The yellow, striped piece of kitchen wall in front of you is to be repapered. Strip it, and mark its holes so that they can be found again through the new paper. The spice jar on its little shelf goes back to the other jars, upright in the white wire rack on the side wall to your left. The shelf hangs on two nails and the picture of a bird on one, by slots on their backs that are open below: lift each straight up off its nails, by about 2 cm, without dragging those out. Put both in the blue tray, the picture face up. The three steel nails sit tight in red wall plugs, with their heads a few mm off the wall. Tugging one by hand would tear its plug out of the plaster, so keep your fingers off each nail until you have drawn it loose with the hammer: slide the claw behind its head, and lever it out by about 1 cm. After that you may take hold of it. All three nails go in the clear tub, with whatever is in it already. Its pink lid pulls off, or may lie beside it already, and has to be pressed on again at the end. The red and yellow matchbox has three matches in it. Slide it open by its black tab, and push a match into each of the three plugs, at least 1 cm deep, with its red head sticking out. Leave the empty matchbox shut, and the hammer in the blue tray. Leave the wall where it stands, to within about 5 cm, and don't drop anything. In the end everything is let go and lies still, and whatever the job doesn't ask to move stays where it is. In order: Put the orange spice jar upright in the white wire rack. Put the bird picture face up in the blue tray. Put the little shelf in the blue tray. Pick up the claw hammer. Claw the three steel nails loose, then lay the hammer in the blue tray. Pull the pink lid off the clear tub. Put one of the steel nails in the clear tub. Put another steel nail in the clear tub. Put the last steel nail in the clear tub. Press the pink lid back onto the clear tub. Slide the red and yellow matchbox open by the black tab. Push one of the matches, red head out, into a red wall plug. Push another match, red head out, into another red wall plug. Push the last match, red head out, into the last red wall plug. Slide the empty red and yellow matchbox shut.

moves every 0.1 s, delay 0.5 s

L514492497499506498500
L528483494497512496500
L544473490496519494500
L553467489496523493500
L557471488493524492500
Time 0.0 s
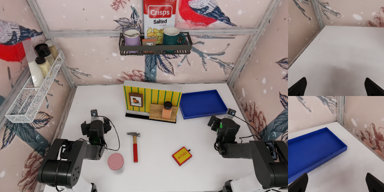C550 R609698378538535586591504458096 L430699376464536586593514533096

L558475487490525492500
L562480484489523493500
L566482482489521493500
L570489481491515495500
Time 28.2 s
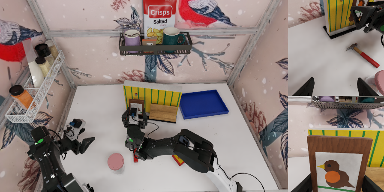C550 R492671377508498600600502492076 L435678343554551567578499438071

R584542483460497493490
R581545494459491493490
R574547501458486493490
R567548505458481493490
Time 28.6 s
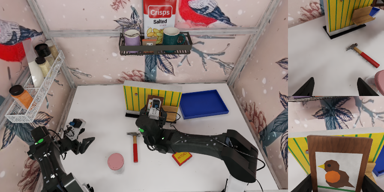C550 R514665372509523597599509489076 L435678343554551567578499438071

R560548505457476494490
R550545510459475496490
R543540519461475499490
R527547531465478499490
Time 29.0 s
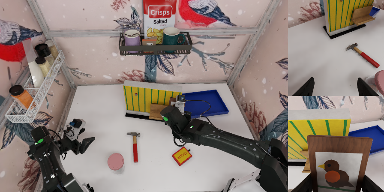C550 R542671372508554584599505488076 L435678343554551567578499438071

R517554537468482499490
R507556541471486498490
R506554544474490498490
R509551543476493498490
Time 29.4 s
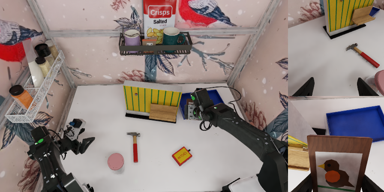C550 R566680379502581559600499498076 L435678343554551567578499438071

R512551538477495497490
R513554518480497497490
R511557498482498497490
R508553482484498498490
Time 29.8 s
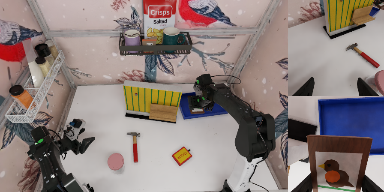C550 R573693396497594535599500510076 L435678343554551567578499438071

R505546485489498499490
R504543488491498499490
R504541491493499499490
R504532494494499499490
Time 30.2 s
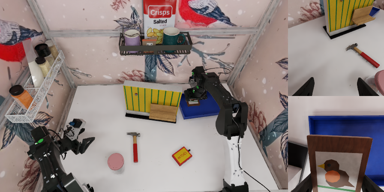C550 R574704414497597524599500514076 L435677343554551567578499438071

R504529494494499499490
R504526493494499499490
R504526492493499499490
R505526491493499499490
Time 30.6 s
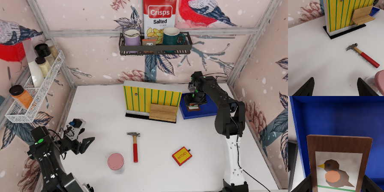C550 R575712411498598517599500514076 L435677343554551567578499438071

R505526491493499499490
R505526491493499499490
R505526490492499499490
R505525490492499499490
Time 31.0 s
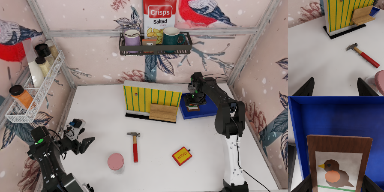C550 R575713412498598519599500514076 L435677343554551567578499438071

R505525490492499499490
R505525490492499499490
R505525490492499499490
R505525490492499499490
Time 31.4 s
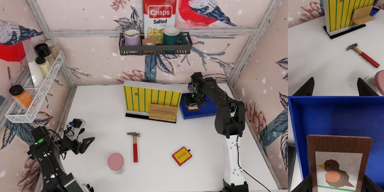C550 R575714412498598519599500514076 L435677343554551567578499438071

R504522491493499499490
R502514492495500499490
R502504495
R502500497
R502500497
R502500497
R501500497
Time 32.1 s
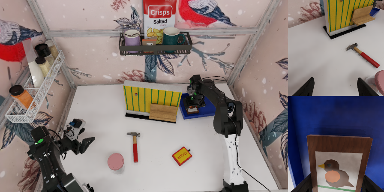C550 R575719410498599514599500516076 L435677343554551567578499438071

R502500497
R501500497
R502500497
R502500497
R502500497
R501483497
R502466497
R508459501
R513459505501502500490
R513488500
R510516495497501500490
R503531492496500500490
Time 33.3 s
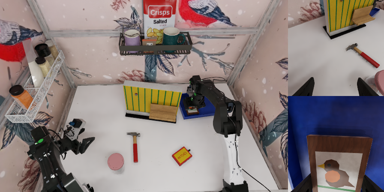C550 R575719409498599512599500516076 L435677343554551567578499438071

R500528498
R497517507503499500490
R497513510505499500490
R497509508504499500490
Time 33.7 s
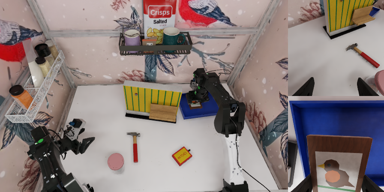C550 R578709412498599515599500514076 L435677343554551567578499438071

R497507505
R497502505
R497501505
R498501504
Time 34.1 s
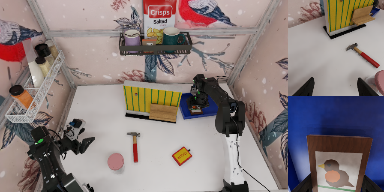C550 R580718409499600510599500513076 L435677343554551567578499438071

R498501503
R497501503
R498501503
R498501503
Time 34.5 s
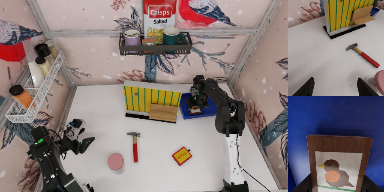C550 R580720409499599511599500513076 L435677343554551567578499438071

R498501503
R498501503
R498501503
R498501503
R498501503
R498501503
R497501503
R498501503
R498501503
R498501503
R498501503
R498501503
R498501503
R498501503
R498501502
R498501502
R498501501
R498501500
R498501500
R498485500
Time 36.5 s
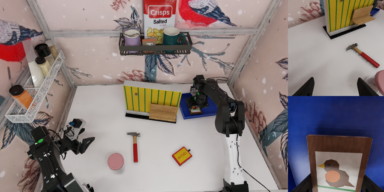C550 R580719410499599512599500513076 L435677343554551567578499438071

R498468500
R493462499
R488463497
R489492491497500500490
R493515489496500500490
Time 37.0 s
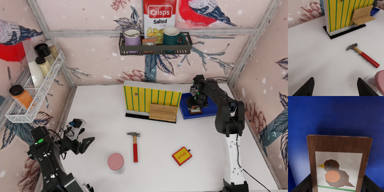C550 R580719410499599512599500513076 L435677343554551567578499438071

R498525491496501500490
R501523496
R500514504502502500490
R500513505503502500490
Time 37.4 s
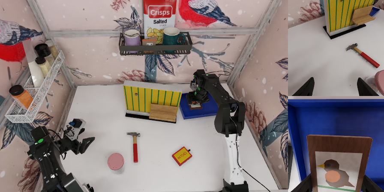C550 R578710413498599516599500515076 L435677343554551567578499438071

R500509504502502500490
R500505503
R500501503
hold
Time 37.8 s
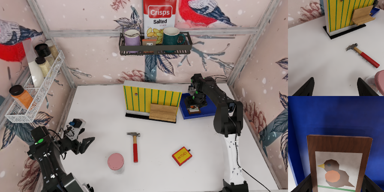C550 R577717409499599510599500516076 L435677343554551567578499438071

hold
hold
hold
R501501500500502500514
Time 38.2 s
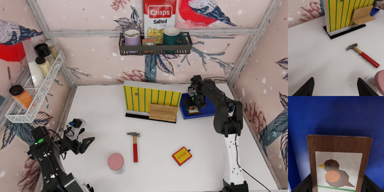C550 R576720409498599512599500516076 L435677343554551567578499438071

R501501499500501500513
R501501499500501500510
R501501498
hold
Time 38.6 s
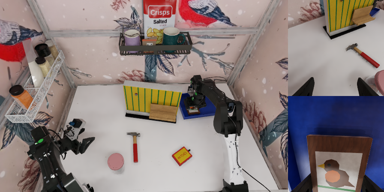C550 R576720410498599512599500516076 L435677343554551567578499438071

hold
R501485498
R501470498
R500454495502499499500
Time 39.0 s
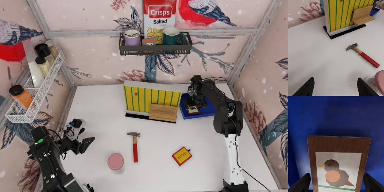C550 R576720410498599513599500515088 L435677343554551567578499438071

R499444491504497499500
R496445469512492496500
R492442452521486493500
R489442444530481491460
R486439461540478492460
R486444473544477491473
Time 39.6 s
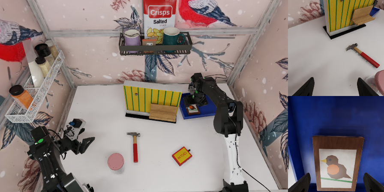C550 R576715410498599513599500514088 L435677343554550567578499438071

R486450473544476489494
R480457479542472485500
R475461484541469482500
R471466494539467479500
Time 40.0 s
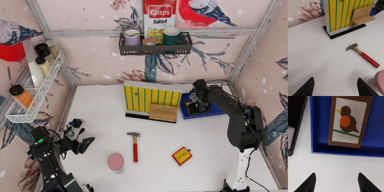C550 R574704387501598521596493526059 L435677343554550567578499438071

R470470497537467476500
R469471500536466475500
R467470499536466475500
R465470499536467475500
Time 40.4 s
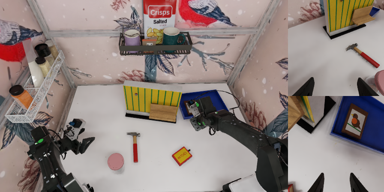C550 R569696371499584554584472546043 L435677343554550567578499438071

R461471499537467476500
R458476506535472479500
R457480512532478483500
R451489524529487489500
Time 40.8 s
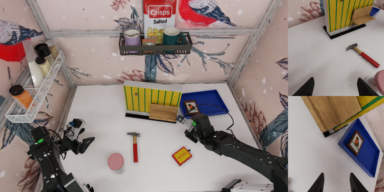C550 R559695364490568573554442561043 L435677343554550567578499438071

R448496532527493495500
R453495534524498500500
R457483535524501506500
R470465529522502510500
